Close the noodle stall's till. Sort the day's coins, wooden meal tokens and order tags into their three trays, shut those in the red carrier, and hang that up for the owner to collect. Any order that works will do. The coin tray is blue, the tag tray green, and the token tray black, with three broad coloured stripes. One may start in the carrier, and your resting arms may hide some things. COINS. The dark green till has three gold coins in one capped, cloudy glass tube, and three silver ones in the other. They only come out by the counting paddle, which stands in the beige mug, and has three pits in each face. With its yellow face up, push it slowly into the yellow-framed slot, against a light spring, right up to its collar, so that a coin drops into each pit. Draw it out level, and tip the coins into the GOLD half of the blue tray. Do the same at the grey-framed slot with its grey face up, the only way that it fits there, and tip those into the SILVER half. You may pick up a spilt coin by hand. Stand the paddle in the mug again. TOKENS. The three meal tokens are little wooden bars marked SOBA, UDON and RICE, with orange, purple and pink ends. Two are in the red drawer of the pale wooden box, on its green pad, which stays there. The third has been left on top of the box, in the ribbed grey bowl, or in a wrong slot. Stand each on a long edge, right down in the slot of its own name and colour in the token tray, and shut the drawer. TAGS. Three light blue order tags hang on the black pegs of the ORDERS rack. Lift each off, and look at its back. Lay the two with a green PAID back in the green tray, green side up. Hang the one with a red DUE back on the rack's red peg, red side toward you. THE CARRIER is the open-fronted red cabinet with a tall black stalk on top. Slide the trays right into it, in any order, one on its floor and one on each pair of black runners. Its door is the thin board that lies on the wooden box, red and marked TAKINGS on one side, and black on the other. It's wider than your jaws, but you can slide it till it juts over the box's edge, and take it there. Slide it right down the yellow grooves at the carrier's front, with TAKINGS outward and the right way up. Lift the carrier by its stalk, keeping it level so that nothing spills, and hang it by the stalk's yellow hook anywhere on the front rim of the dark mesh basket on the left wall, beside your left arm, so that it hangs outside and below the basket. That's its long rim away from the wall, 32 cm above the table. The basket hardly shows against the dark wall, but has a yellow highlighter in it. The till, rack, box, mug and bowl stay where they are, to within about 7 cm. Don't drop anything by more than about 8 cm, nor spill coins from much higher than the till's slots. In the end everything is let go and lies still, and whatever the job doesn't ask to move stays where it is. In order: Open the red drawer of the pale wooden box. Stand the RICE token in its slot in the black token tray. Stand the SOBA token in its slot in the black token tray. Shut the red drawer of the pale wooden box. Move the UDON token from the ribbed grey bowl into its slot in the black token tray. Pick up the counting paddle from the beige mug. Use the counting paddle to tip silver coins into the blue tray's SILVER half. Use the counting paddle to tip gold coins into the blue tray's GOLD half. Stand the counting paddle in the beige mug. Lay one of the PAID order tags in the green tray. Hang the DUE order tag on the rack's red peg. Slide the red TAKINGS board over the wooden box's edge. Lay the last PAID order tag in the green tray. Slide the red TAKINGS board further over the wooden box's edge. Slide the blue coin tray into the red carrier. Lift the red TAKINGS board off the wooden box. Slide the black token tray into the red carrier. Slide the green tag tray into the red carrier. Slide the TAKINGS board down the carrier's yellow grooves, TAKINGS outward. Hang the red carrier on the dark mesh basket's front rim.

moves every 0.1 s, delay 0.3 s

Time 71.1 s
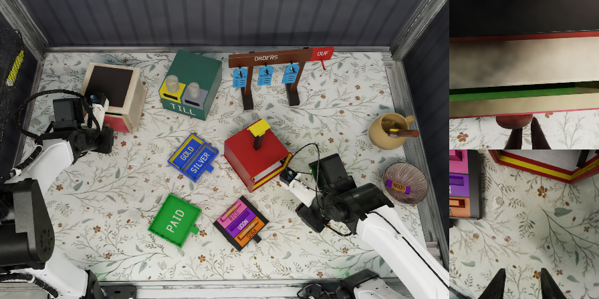C567 R554712303484597521566495575034 L421721356510586550598498483008

R526494506496489498500 L498492515503498502500
R525495505496488498500 L497493514503498502500
R527495505495487498500 L497493514502497501500
R535495508494488498500 L497493516502497501500
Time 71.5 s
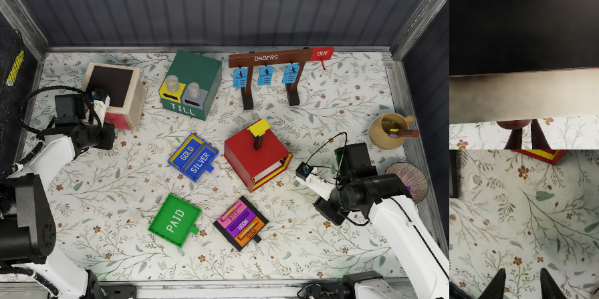C567 R565711307487598517563494578034 L421721359510586550598499483008

R527495506495490499500 L496493515503498501500
R526496504495489498500 L496493512503498501500
R529496504494489498500 L496493510503498501500
R536496506494489497500 L496493511503498502500
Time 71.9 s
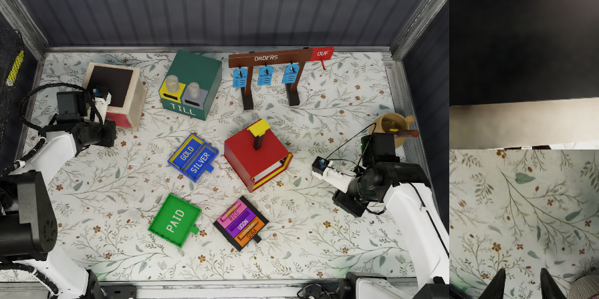C567 R576710310489598515558494581034 L422721360510586550599498483008

R530496505494491497500 L496493511503498502500
R530496504494490497500 L494491507503498501500
R532496504493489497500 L492488502504498501500
R539496506493490497500 L490487497504499501500
